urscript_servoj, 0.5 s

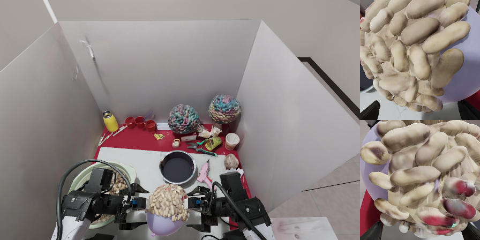R joints 12 39 39 -64 -51 -66, 107 -73 180, 10 82 -57, 99 -4 12, 91. L joints -8 47 45 -73 49 81, 118 87 188, 8 -77 -63, -99 3 -16, 91. Camera -60 -24 861, 65 -3 -76, -3 -100 1
servoj([0.2159, 0.6833, 0.6769, -1.1165, -0.8850, -1.1507]) # right
rq_move(2) # right
servoj([-0.1391, 0.8173, 0.7912, -1.2735, 0.8559, 1.4169]) # left
rq_move(2) # left

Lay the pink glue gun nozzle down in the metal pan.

servoj([-0.2081, 0.8657, 0.7989, -1.4542, -0.9237, -1.6429]) # right
rq_move(24) # right
servoj([0.1236, 0.9656, 0.9112, -1.4601, 0.7935, 1.7587]) # left
rq_move(0) # left
